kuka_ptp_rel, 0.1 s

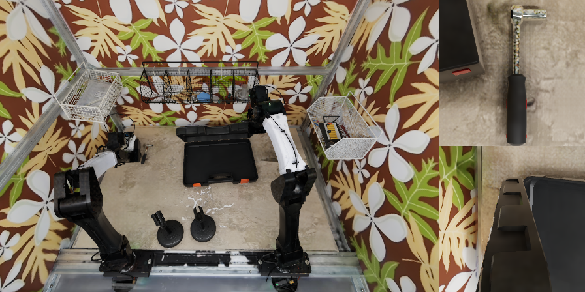R joints 13 121 136 -73 5 97, 494 -207 274, 53 2 -85, -85 -7 -53, 36. L joints 11 107 70 -19 5 7, 463 376 88, 57 1 -82, 2 -100 1, 42. Camera -101 -70 889, 62 2 -79, 1 -100 -2

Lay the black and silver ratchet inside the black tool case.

R: PTP_REL {A1 0.00, A2 -0.04, A3 -0.14, A4 0.31, A5 0.18, A6 -0.12}
R: GRIP(0.0)
L: PTP_REL {A1 -0.27, A2 2.12, A3 1.16, A4 0.73, A5 -0.18, A6 -0.23}
L: GRIP(41.4)
